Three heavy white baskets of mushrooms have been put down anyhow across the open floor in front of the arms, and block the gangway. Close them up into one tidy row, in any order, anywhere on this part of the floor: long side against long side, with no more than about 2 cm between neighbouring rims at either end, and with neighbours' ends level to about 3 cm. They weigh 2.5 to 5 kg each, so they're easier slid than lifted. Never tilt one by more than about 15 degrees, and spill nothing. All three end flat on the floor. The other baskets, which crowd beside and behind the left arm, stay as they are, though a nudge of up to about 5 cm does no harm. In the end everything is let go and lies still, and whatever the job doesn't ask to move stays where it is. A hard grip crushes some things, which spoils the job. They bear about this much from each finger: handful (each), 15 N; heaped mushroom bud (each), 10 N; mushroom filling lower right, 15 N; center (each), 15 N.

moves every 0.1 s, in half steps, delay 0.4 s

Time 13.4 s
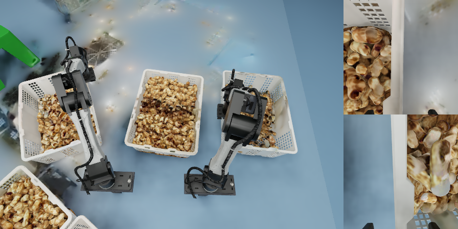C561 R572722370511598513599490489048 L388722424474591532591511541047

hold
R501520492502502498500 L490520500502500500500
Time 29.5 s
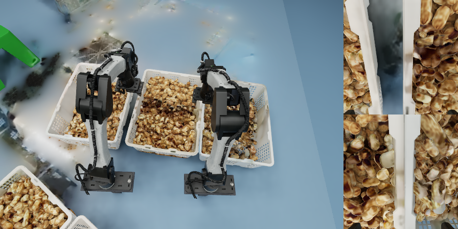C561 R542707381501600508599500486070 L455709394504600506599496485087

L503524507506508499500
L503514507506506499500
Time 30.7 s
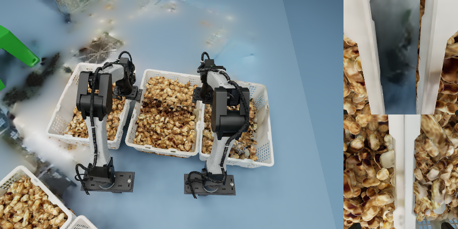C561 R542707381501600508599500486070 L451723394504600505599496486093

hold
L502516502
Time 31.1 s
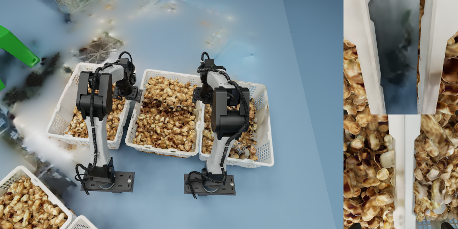C561 R542707381501600508599500486070 L451723394504600505599496485093

L498556498
L500550498498500500500
L500542498
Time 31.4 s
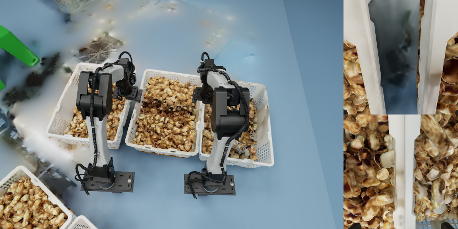C561 R542707381501600508599500486070 L451724394504600506599496485093

L501520504
L501504508
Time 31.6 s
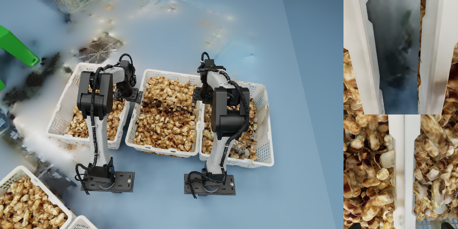C561 R542707381501600508599500486070 L451728393505600505599496484093

L500496510502498500478
L500496510502498500478
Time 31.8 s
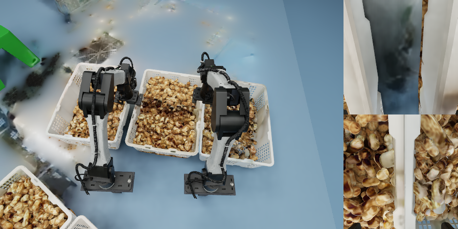C561 R542707381501600507599500486070 L451732392505600504599496484093

L507496509502498500471
L511496508502498500478
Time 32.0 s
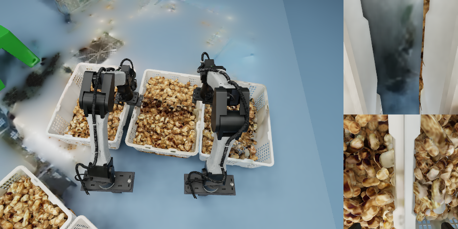C561 R542707381501600507599500486070 L451734392505600504599496484093

L511496508504498503477
L505496509504496503488
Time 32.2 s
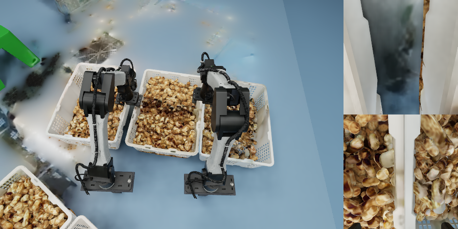C561 R542707381501600507599500486070 L452734392505600504599496484080

L505498509503496505482
L503498509503496505487
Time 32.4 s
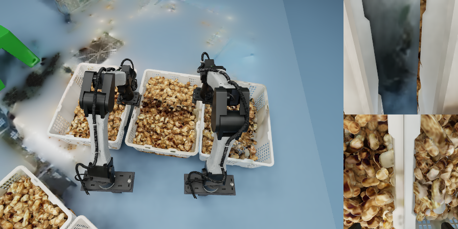C561 R542707381501600507599500486070 L453734392506600504599495484065

L503496509503496505482
L503498509503498505488
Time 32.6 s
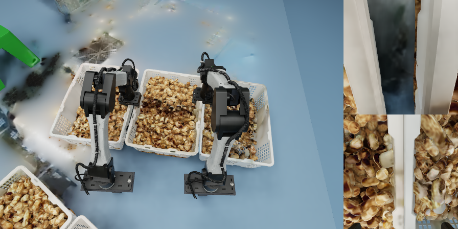C561 R542707381501600507599500486070 L454733392507600503598494484054

L503498509503498507482
L503498509505498507486
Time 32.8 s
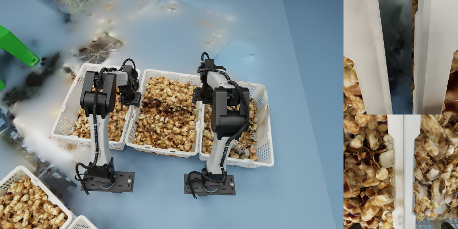C561 R542707381501600507599500486070 L455733392508600503598493484046

L500498510505498507475
L496498512505498507477
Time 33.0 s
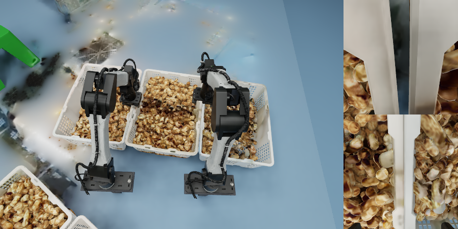C561 R542707381501600507599500486070 L456733391508600503598493484039

L494498499499498508515
L492500485492498509515
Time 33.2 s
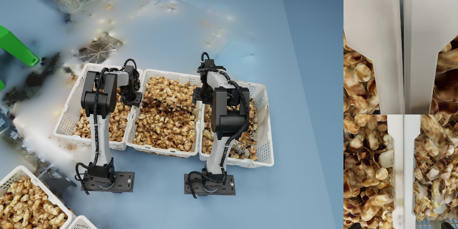C561 R542707381501600507599500486070 L456733391508600503598493484035

L491462490495498507513
L490424496497498506500
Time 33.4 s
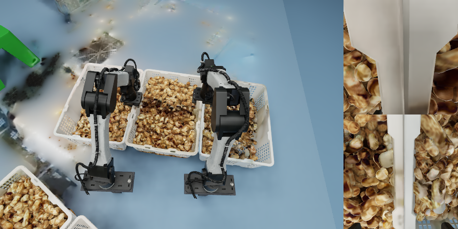C561 R542707381501600507599500486070 L457733391508600503598493484034

L489400492497498508500
L489378494497498508500
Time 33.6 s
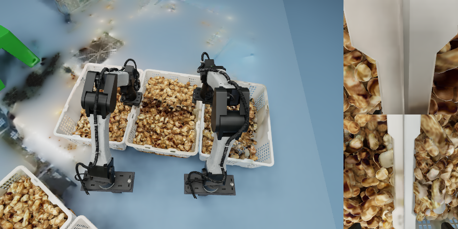C561 R542707381501600507599500486070 L457733391508600503599493484041

L492358513507498505523
L493352527513498504523
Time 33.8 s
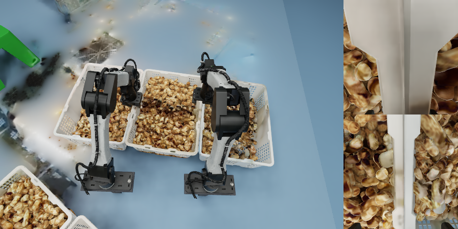C561 R542707381501600507599500486070 L456733390507600501599493484047

L493386517512498504512
L491422505505498505500
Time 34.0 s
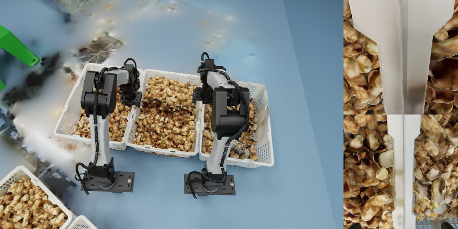C561 R542707381501600507599500486070 L456729390507600499599493485047

L489454490501498506500
L489464490499498506500
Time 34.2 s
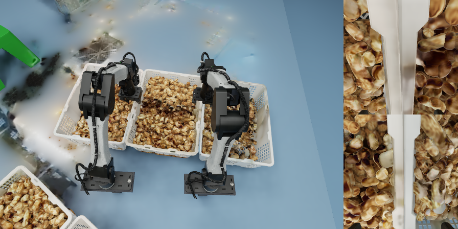C561 R542707381501600507599500486070 L457721392507600502599493484063

L490464496501498506500
L490464498503498507500
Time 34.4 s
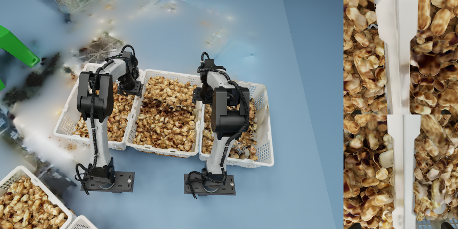C561 R542707381501600507599500486070 L457714395508600506598493484069

L492464501505498505500
L495470503506498503500
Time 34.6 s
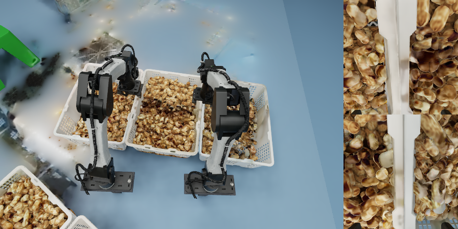C561 R542707381501600507599500486070 L457713394508600505599493484069

L497480504
L499494504
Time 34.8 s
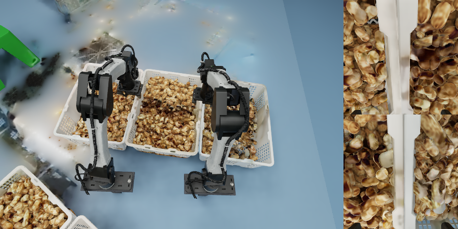C561 R542707381501600507599500486070 L456713393507600503599494484069

hold
L500504500
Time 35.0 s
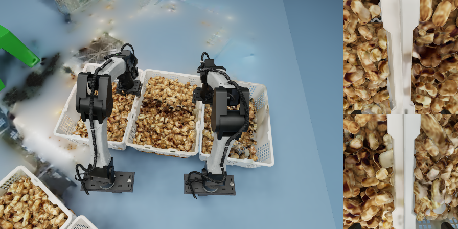C561 R542708381501600507599500486070 L456710393506600504599495484069

L500504500
L500504500
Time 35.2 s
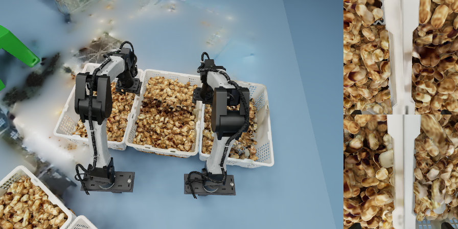C561 R542708381501600507599500486070 L455708394505600506599496484069

L500504500
L500504500
